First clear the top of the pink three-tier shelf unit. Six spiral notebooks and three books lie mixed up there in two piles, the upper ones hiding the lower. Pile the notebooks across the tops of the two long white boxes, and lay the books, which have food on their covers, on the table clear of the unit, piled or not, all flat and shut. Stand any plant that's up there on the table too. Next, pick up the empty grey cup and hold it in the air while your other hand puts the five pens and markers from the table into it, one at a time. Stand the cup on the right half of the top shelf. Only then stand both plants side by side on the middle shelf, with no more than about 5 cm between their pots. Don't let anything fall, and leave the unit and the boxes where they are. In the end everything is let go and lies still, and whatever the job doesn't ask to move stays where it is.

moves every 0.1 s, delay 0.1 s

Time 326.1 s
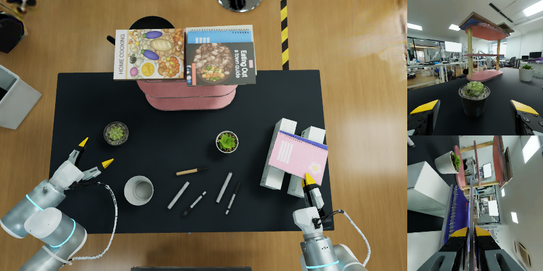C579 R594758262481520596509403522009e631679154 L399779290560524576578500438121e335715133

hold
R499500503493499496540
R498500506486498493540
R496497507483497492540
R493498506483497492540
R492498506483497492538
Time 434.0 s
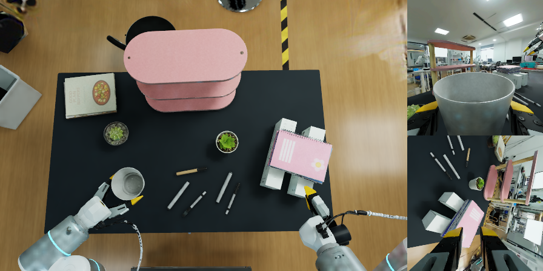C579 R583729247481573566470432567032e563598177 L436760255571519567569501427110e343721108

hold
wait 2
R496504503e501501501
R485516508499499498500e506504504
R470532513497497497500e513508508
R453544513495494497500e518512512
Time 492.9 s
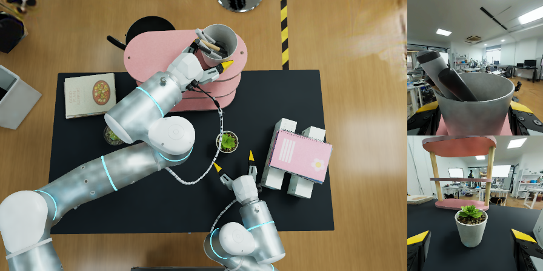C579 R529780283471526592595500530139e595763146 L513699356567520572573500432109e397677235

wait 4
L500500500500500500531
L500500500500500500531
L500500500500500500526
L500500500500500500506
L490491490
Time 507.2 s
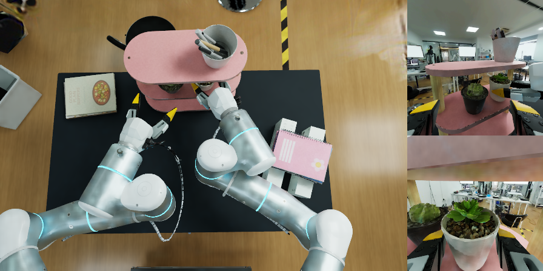C579 R501740350456524586589500546089e588716217 L463726323535526590593500464121e372713218

R502501501
R502501501
hold
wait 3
R500500500500500500533
R500500500500500500533
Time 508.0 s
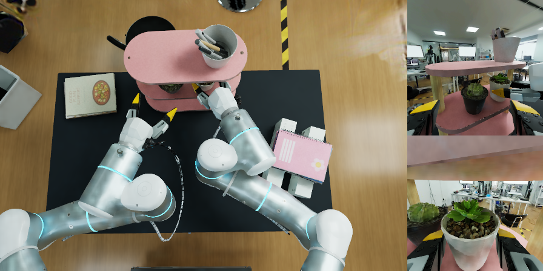C579 R501740350456524587589500546091e589716217 L463726323535526590593500464121e372713218

R500500500500500500528
R500500500500500500509
R508488484
R517477467
R519469458
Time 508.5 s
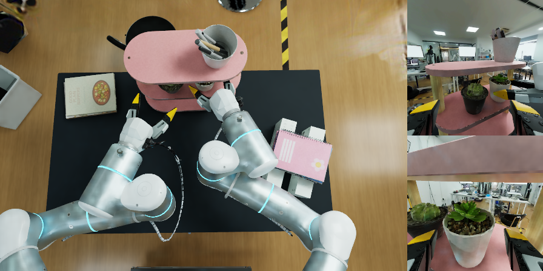C579 R504738347456524587589499545121e592713215 L463726323535526590593500464121e372713218

R518469457
R518469457
R519470456
R511481473
R503492489
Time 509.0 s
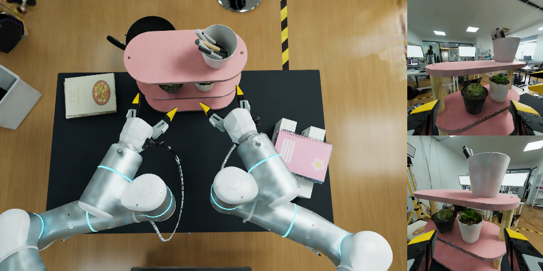C579 R513724327456524587589499545121e606703205 L463726323535526590593500464121e372713218

R499500498
hold
hold
hold
hold
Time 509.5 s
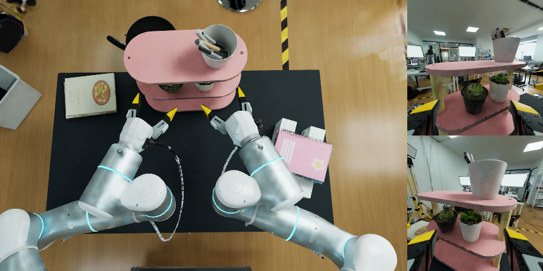C579 R514723326456524587589499545121e608702204 L463726323535526590593500464121e372713218

hold
hold
hold
hold
hold
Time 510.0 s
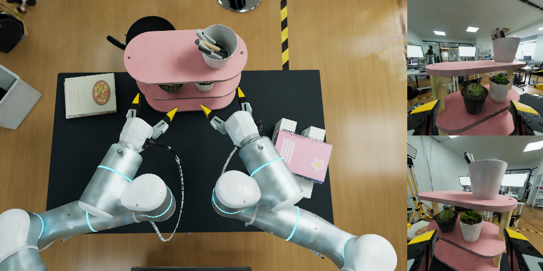C579 R513723326456524587589500546121e608702204 L463726323535526590593500464121e372713218

hold
hold
hold
hold
hold
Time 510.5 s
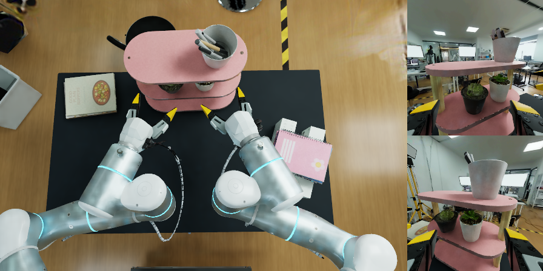C579 R513723326456524587589500546121e608702204 L463726323535526590593500464121e372713218

done
